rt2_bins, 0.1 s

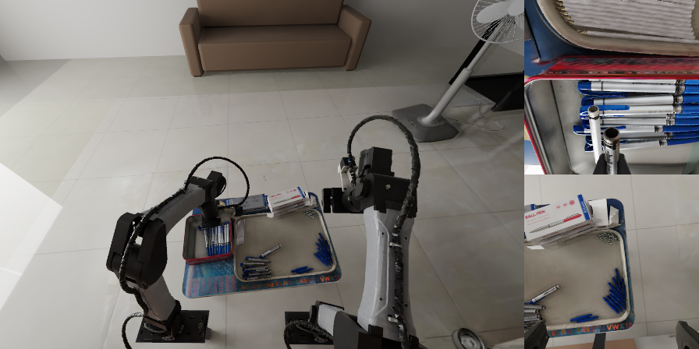R 275 -274 312, 48 0 -88, 1 -100 0, 93. L 320 137 79, 1 0 -100, -99 -16 -1, 8. Camera -53 -47 824, 64 0 -76, 1 -100 1

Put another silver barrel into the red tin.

0 128 128 128 128 128 128 0 128 128 126 128 128 128 242
